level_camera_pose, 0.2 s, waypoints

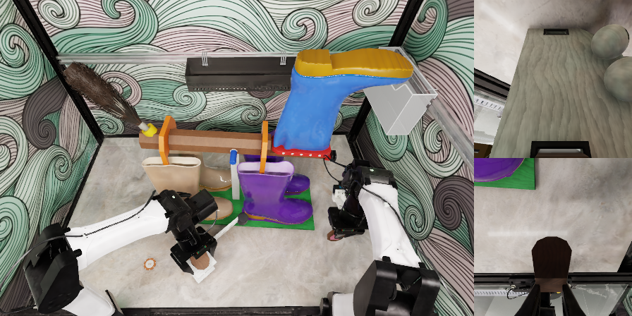R 287 733 329, -1 100 -7, 100 1 -1, 22. L -113 779 266, 22 94 -25, 74 0 67, 67. Camera 888, -1 77 64, 100 1 0
R572683332499600493600501499022 L472695316522594475574500567067

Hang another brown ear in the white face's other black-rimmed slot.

R572683332499600493600500499017 L472694316522594475574500567027
